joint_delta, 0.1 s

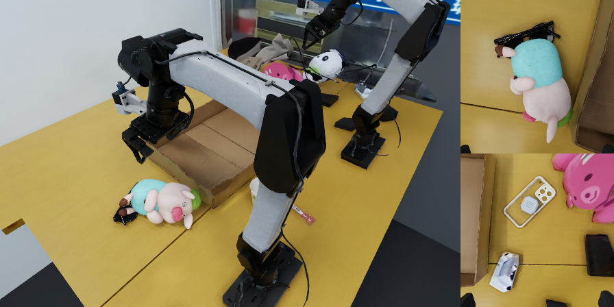R joints -12 77 97 -84 -6 -12, 276 -349 310, 45 1 -90, 3 -100 1, 95. L joints 0 82 89 -78 -4 -9, 301 322 251, 32 7 -94, 16 -99 -2, 95. Camera -134 586 651, 48 -58 -66, -77 -64 1

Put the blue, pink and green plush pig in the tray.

L464547476519460373500
